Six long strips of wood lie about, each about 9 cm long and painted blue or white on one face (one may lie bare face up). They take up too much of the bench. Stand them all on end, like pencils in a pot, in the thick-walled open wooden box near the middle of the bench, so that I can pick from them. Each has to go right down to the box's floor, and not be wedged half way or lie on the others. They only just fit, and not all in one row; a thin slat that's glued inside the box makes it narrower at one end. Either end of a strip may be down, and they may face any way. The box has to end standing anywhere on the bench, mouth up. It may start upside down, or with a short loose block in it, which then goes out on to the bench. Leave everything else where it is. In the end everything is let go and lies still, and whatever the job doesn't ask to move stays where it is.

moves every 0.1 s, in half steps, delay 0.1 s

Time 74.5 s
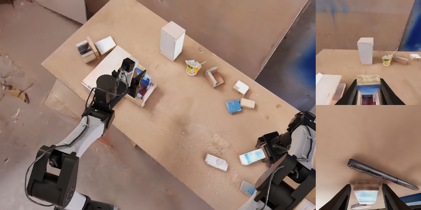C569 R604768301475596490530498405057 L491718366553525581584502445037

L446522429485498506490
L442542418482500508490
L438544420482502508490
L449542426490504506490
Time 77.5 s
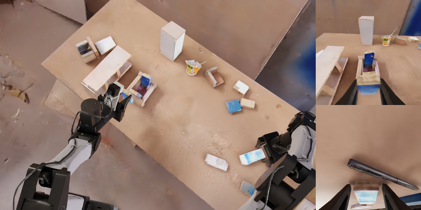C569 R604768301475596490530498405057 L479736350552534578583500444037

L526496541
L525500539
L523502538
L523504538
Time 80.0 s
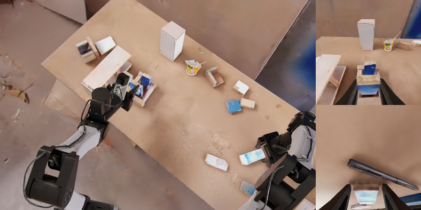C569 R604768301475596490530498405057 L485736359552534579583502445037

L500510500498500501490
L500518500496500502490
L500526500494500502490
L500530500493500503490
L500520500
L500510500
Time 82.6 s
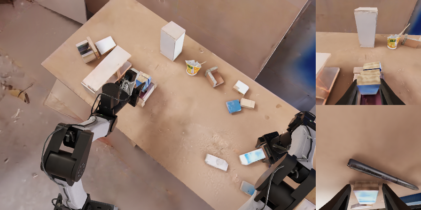C569 R604768301475596490530498405057 L490749367552536578583500444037

L498506501
hold
L497502497
L497502497
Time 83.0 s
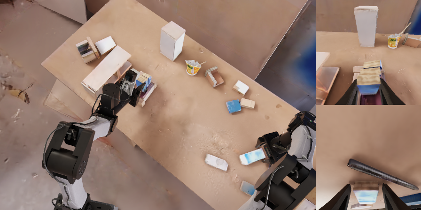C569 R604768301475596490530498405057 L490749368552535578583500444037

L497502497
L497502497
L497502497
L497502499
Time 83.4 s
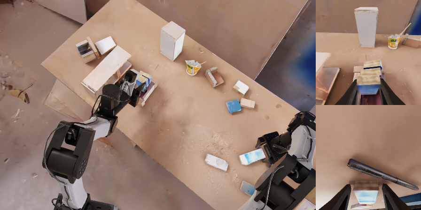C569 R604768301475596490530498405057 L490749368552533579583501445037

L499504498
L499504498
hold
hold
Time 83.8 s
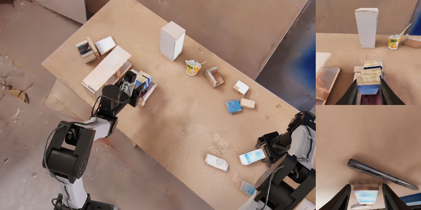C569 R604768301475596490530498405057 L490749368552533579583501445037

hold
L498498496
L498494494
L494492492
L493494488
L493498488
L494502490
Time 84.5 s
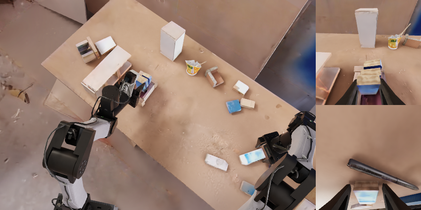C569 R604768301475596490530498405057 L489749367552532579583502445037

L494502492
L494502492
L494502492
L495502493
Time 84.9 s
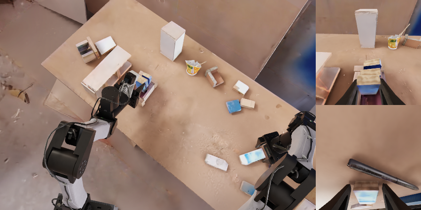C569 R604768301475596490530498405057 L489749367552532579583502445037

L495502493
L495502493
L495502493
L497502493
L498502494
L498502496
hold
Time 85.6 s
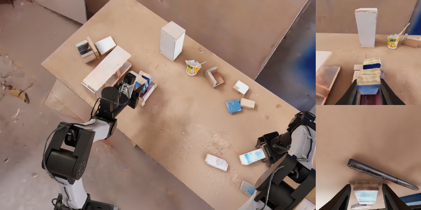C569 R604768301475596490530498405057 L489749366552533579583501445037

hold
hold
hold
R500500500500500500472 L500502500500500500521
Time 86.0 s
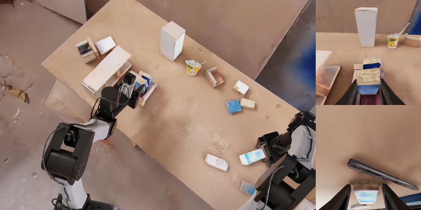C569 R604768301475596490530498405057 L489749366552533579583501445037

R500502500500500500472 L500502500500500500521
R500500500500500500485 L500500500500502500515
R500500500500500500491 L502488506
R493472494497500503491 L491474489
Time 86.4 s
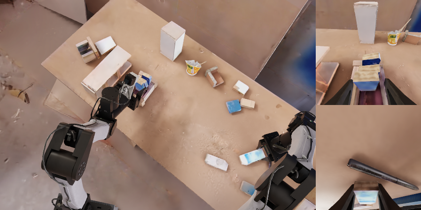C569 R604768301475596490530498405039 L489751365551537578583500445056

R488444488494500507491 L476464469504502498500
R479418502488492492490 L451448475494496502500
R475402523485484476490 L432436494489490505500
R451410564488472446490 L411420516482482510500
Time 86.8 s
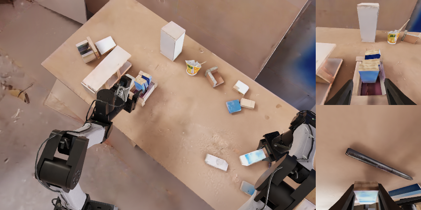C569 R602762301475596485532494406039 L482745361548539579586499448056

R430422597490462424490 L399412527477476512500
R410426605499460416490 L392392517476474510500
R407426604508464416490 L388386497476472510500
R410420592521470420490 L377398471474470511500
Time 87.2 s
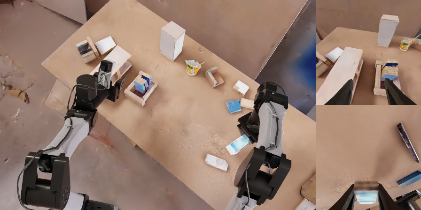C569 R583755316511597477553475419039 L465727366535546582592498461056

R413410593533472423490 L368410460472466512500
R406400587543474428490 L355430454470462511500
R397394586553474435490 L347442451470460511500
R390390579560476442490 L345456439467458509500
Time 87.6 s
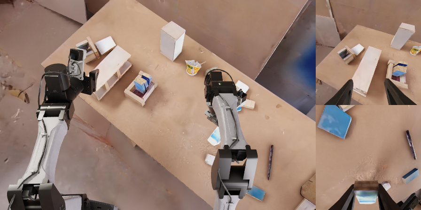C569 R563748326543590491561463430039 L442712361518555581598497481056

R385386572565476449490 L346462428467458509500
R378384562571478457490 L358464405466458508500
R371382554574478465490 L369464390467456505500
R363384557579478471490 L383476371469456504500
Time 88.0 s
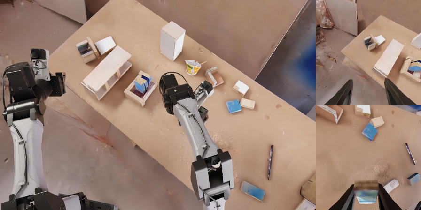C569 R540738332560578518567464435039 L417706350497568574600497506056

R358388564581478477490 L393486363470456502500
R356404580581478481490 L405514360473458503500
R355424593579478482490 L413532365476460504500
R353458600575480482490 L432560374479464502500
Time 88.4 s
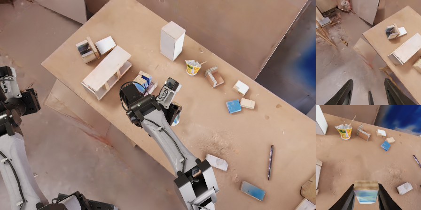C569 R516726340559563551576479438039 L400706329480576562595499532056

R350480597571482483490 L445588380478466500500
R348482581571486488490 L467586401480474498500
R342470564572488491490 L481570423484482498500
R368470542561492496490 L487534460493492503500
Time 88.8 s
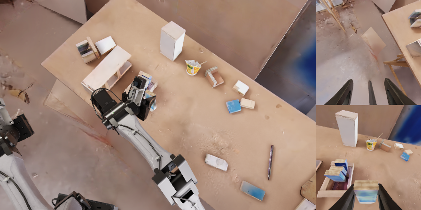C569 R492731350555544571582487444039 L394720311474583549588499548056

R393478523549496499490 L490512480498498505500
R439476515537502500490 L490498496499500507500
R469470515529504503490 L489496500500500506500
R488466512525506503490 L490496502500500506500
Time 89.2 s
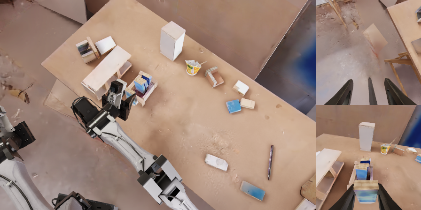C569 R480732352552534578584492447039 L394722309474584548587499549056

R491468510522506501490 L490496502500500506500
R492470508520506502490 L490496502500500506500
R492472508519506503490 L492496501
R492476506516504502490 L494498500
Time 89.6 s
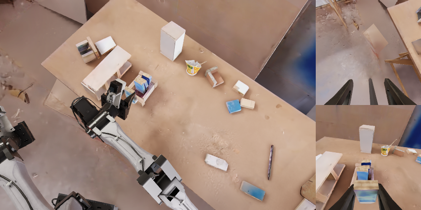C569 R480730353553531579584495446039 L394722309472583548587501549056

R491482504512502502490
R494494500507502501490
R493500499
R495504498
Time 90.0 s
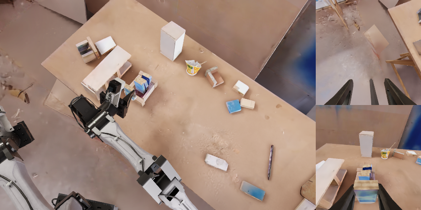C569 R479727353554527580583499444039 L393721309472583548587502549056

R499504498
hold
hold
hold
hold
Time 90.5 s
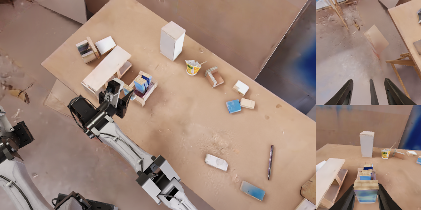C569 R478727353554527580583499444039 L393721309472583548587502549056

hold
R511504515
R518504532500500500490
R528510547501502497490
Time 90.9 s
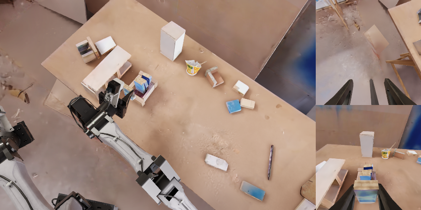C569 R478727354554527580583500444039 L393721309472583548587502549056

R535516559
R533524553503502501490
R525536544
R509534527
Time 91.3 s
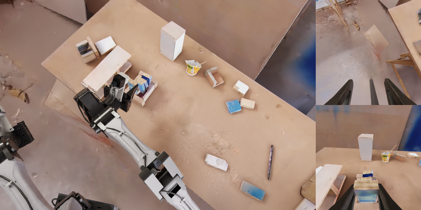C569 R484729361557524579581500442039 L393721309472583548587502549056

R499524518
R495516513
R496518512
R498518510
